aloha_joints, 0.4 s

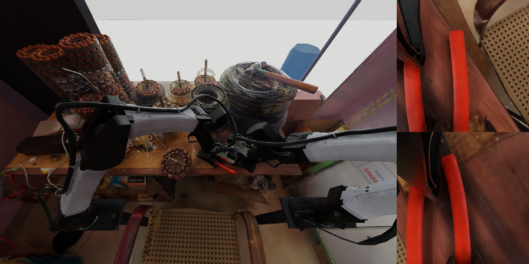R joints 48 89 36 -8 -13 -5, 191 -131 18, 15 52 -84, 84 -51 -17, 13. L joints -57 134 104 -51 31 62, 189 -54 22, -35 -39 -85, -83 55 8, 30. Camera -39 27 554, 59 -1 -81, -1 -100 0
[-1.003, 2.340, 1.815, -0.883, 0.535, 1.090, 0.33, 0.830, 1.550, 0.626, -0.135, -0.233, -0.080, 0.14]

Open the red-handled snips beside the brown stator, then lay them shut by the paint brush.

[-0.974, 2.259, 1.804, -0.912, 0.550, 1.087, 0.33, 0.832, 1.518, 0.635, -0.124, -0.234, -0.078, 0.00]
